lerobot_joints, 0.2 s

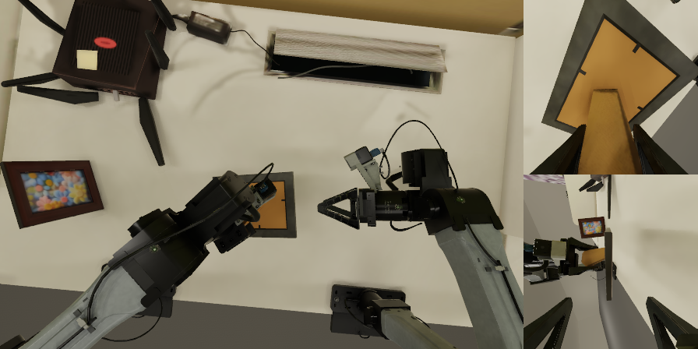R joints 7 95 68 -66 -69 -3, 259 -122 190, -13 92 -36, 3 -36 -93, 92. L joints -43 91 81 -65 13 5, 223 52 172, 3 -34 -94, -76 -62 20, 58. Camera 298 25 707, 2 -2 -100, 10 -99 2
{"right_j1.pos": 6.7, "right_j2.pos": 95.1, "right_j3.pos": 67.7, "right_j4.pos": -66.4, "right_j5.pos": -68.6, "right_j6.pos": -2.8, "right_grip.pos": 100, "left_j1.pos": -42.9, "left_j2.pos": 91.0, "left_j3.pos": 81.0, "left_j4.pos": -64.9, "left_j5.pos": 12.9, "left_j6.pos": 4.5, "left_grip.pos": 63}

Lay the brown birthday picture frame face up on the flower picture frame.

{"right_j1.pos": 6.7, "right_j2.pos": 95.2, "right_j3.pos": 67.7, "right_j4.pos": -66.4, "right_j5.pos": -68.6, "right_j6.pos": -2.8, "right_grip.pos": 100, "left_j1.pos": -42.8, "left_j2.pos": 91.6, "left_j3.pos": 81.2, "left_j4.pos": -64.9, "left_j5.pos": 12.8, "left_j6.pos": 4.4, "left_grip.pos": 19}
